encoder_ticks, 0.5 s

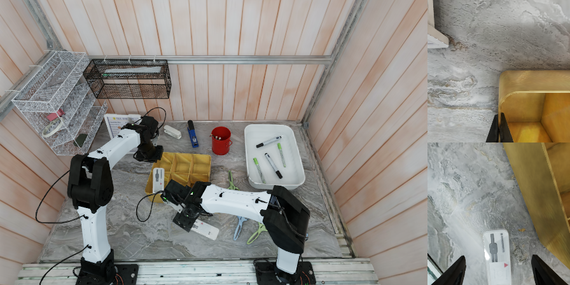R joints 64 102 75 -46 5 2, 182 35 82, 18 22 -96, 87 -50 5, 74. L joints -14 120 99 -58 -1 -9, 439 200 73, 19 -3 -98, -9 -100 1, 3. Camera -124 -59 878, 64 -1 -77, -1 -100 0
2775,3214,2896,1522,2103,2074,74,1892,3419,3178,1393,2040,1946,3

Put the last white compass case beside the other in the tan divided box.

2758,3196,2866,1475,2054,2019,74,1884,3419,3170,1388,2031,1944,0
